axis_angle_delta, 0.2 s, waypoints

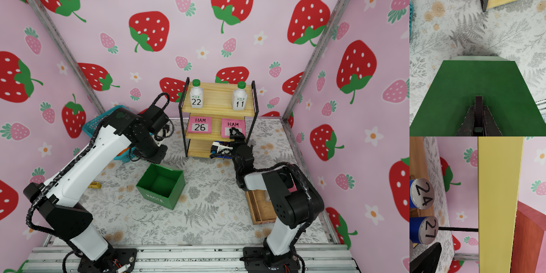R 468 -192 161, 99 10 -6, 6 -2 100, 84. L 290 117 239, 16 -6 -99, -36 -93 -1, 9. Camera -52 -59 791, 63 0 -77, -1 -100 0

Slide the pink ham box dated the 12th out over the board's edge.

right position: -2.6 0.2 -2.3; rotation: -0.36 0.93 -0.12 5.3; gripper: 8.4
left position: 0.0 0.0 0.0; gripper: 0.2
